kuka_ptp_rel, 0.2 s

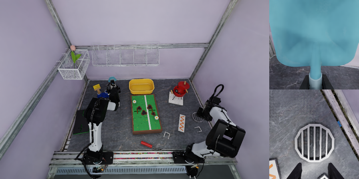R joints -31 85 53 -38 0 0, 274 -467 68, 30 -18 -94, -52 -85 0, 37. L joints -15 122 60 60 -29 1, 552 247 146, 97 25 -3, 25 -97 -2, 19. Camera -118 54 877, 64 0 -77, -1 -100 -1

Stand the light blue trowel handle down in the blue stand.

R: GRIP(36.6)
L: PTP_REL {A1 0.00, A2 1.00, A3 -0.08, A4 1.01, A5 0.02, A6 0.00}
L: GRIP(0.0)
